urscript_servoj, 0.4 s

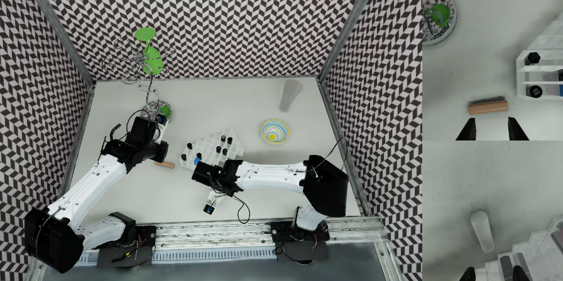R joints 68 94 60 -45 20 -86, 176 -32 65, 40 2 -92, 43 88 20, 33. L joints -27 65 51 -41 -3 -2, 276 178 159, 53 -22 -82, -40 -92 -1, 29. Camera -155 16 933, 50 -2 -86, -3 -100 0
servoj([1.1790, 1.6482, 1.0405, -0.7798, 0.3575, -1.5054]) # right
rq_move(163) # right
servoj([-0.4635, 1.1374, 0.8946, -0.7109, -0.0449, -0.0361]) # left
rq_move(175) # left

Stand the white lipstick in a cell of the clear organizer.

servoj([1.1852, 1.6724, 1.0403, -0.8206, 0.3669, -1.5317]) # right
rq_move(160) # right
servoj([-0.4500, 1.1189, 0.9132, -0.7756, -0.0057, -0.0100]) # left
rq_move(176) # left
